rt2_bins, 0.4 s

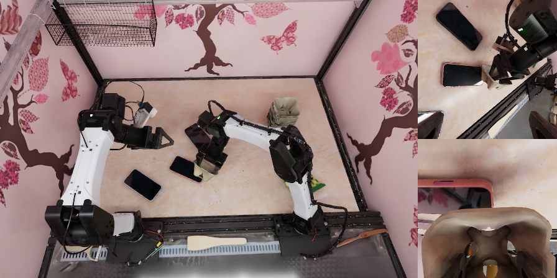R 208 43 80, -45 39 -81, -51 -85 -12, 53. L 247 192 237, 16 -64 -75, -31 -75 58, 92. Camera -126 47 917, 49 -2 -87, -4 -100 0

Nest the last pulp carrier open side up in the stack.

0 128 128 128 128 129 129 80 128 128 128 128 128 128 0
